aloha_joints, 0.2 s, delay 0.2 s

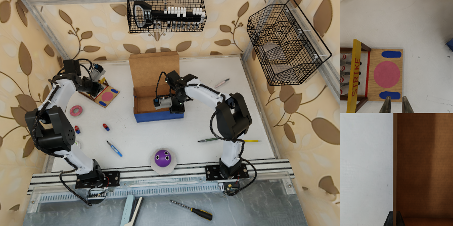R joints 33 108 85 -58 -14 -59, 302 -62 87, -2 28 -96, 100 5 -1, 3. L joints 8 101 81 -41 21 37, 436 305 139, 48 -28 -83, -56 -83 -4, 14. Camera -141 -33 889, 48 -2 -88, -6 -100 -1
[0.139, 1.763, 1.407, -0.719, 0.359, 0.648, 0.16, 0.573, 1.889, 1.481, -1.020, -0.242, -1.027, 0.03]

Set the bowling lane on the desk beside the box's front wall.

[0.221, 2.048, 1.823, -0.986, 0.393, 0.760, 0.23, 0.614, 1.958, 1.585, -1.010, -0.243, -0.942, 0.00]
